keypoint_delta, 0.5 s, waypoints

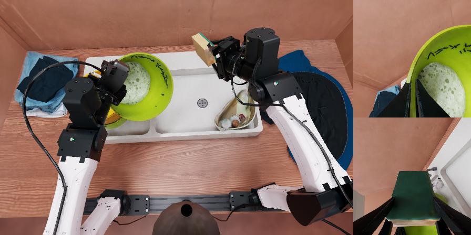R 85 511 415, -55 42 72, 29 91 -30, 55. L -203 504 353, 6 27 96, 80 56 -21, 5. Camera 887, -3 93 38, 100 4 0

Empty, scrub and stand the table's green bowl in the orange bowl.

R478536540518537493508461529 L439451522503525489506539488
